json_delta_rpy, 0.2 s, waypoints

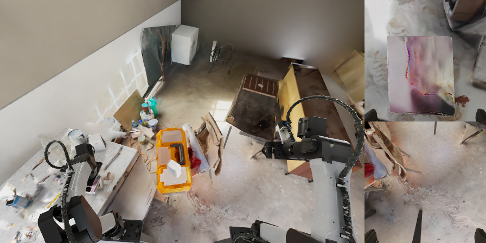R 278 -356 318, 48 -1 -88, 1 -100 1, 93. L 188 492 112, 2 42 -91, 100 -2 2, 93. Camera -59 24 865, 66 3 -75, 5 -100 1

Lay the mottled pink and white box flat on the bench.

{"left": {"position": {"x": -6.6, "y": 0.1, "z": -2.0}, "rotation": {"roll": -0.1, "pitch": 1.4, "yaw": 0.7}}}
